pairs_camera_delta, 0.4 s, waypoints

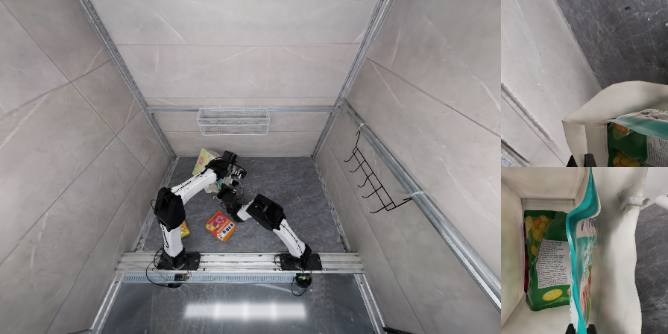R -171 115 948, -37 -66 65, 73 23 64, 4. L -134 -18 920, -4 -19 98, -45 88 15, 3. Camera 906, 0 -64 -77

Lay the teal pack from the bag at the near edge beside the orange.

R: position x=+34 y=+39 z=-62 rotation rx=-1.0 ry=+0.4 rz=-2.3 grip=-4 | L: position x=-3 y=-8 z=-3 rotation rx=+1.7 ry=-0.2 rz=-0.2 grip=-3
